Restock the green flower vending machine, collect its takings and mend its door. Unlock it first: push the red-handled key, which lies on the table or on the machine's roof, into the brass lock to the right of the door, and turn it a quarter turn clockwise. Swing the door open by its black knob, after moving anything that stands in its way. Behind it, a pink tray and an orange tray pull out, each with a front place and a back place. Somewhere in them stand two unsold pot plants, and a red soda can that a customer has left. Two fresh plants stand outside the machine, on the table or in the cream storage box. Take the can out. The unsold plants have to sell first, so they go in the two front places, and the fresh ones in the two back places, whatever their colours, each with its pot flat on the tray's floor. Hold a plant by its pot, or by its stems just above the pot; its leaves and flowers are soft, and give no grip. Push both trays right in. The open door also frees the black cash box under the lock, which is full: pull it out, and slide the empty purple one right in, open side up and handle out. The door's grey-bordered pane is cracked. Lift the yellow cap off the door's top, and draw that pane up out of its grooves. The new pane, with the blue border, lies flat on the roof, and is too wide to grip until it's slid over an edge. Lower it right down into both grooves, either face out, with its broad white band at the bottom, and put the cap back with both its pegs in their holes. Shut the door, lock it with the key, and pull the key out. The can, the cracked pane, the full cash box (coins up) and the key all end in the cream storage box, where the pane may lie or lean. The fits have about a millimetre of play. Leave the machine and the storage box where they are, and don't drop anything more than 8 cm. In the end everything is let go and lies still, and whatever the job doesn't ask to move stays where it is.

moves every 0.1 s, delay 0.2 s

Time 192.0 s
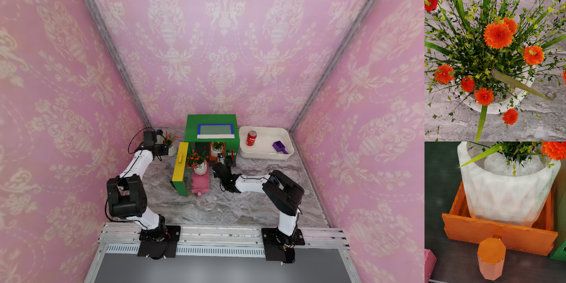C552 R509704368486552585599499516037 L424687387503576565600498498049

R491496519501498503500
R490494521502498504500
R492495516501497503500
R493496513501497502500
R492496512501497502500
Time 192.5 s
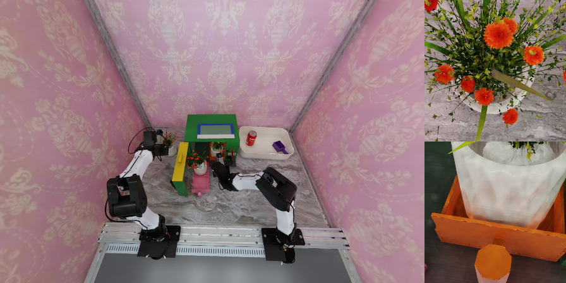C552 R508710371487553584599498516037 L424687387503576565600498498049

R491496514501498502500
R492497515
R493497515
R494496513
R494494511501498502500
